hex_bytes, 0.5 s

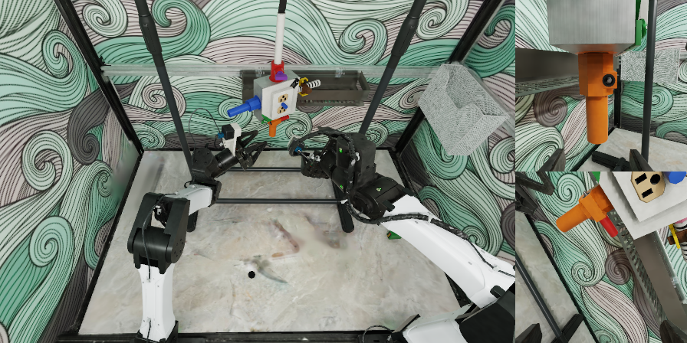R 154 487 491, -28 28 92, 43 -82 39, 83. L 8 546 570, 84 -27 48, 50 0 -87, 47. Camera 844, 1 78 63, 100 -1 0

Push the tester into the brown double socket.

5FE72E7B286A57EB5D3548067FA7F480080080082E
